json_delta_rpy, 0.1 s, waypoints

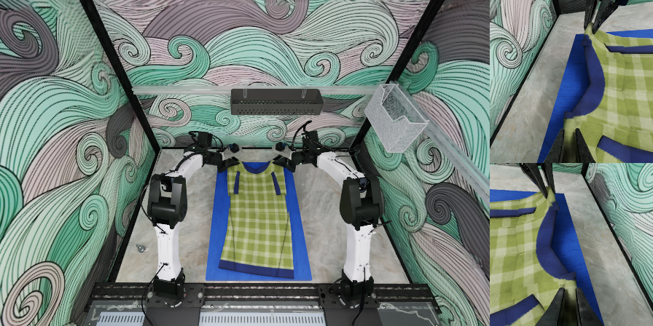R 502 -78 174, 29 80 -52, 96 -22 20, 11. L 502 98 168, 29 -80 -52, -96 -21 -20, 11. Camera -135 57 899, 65 0 -76, 0 -100 0

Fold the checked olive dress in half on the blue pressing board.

{"right": {"position": {"x": 15.5, "y": 1.1, "z": -32.8}, "rotation": {"roll": -3.1, "pitch": 3.4, "yaw": -1.9}, "grip": 0.00}, "left": {"position": {"x": 14.6, "y": 2.7, "z": -26.7}, "rotation": {"roll": 3.1, "pitch": 3.3, "yaw": 2.4}, "grip": 0.01}}
